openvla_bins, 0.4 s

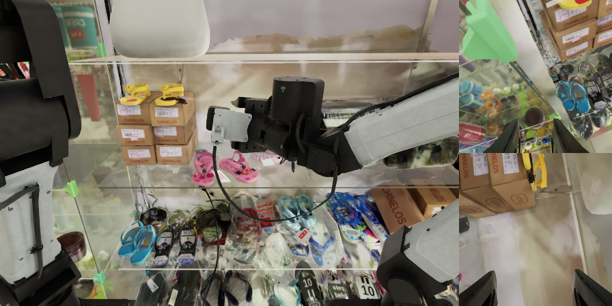R 11 -79 542, -50 -35 80, 14 -94 -32, 56. L -380 -133 433, 3 22 97, 93 35 -11, 25. Camera 336, -1 -91 -41

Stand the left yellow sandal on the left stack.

done
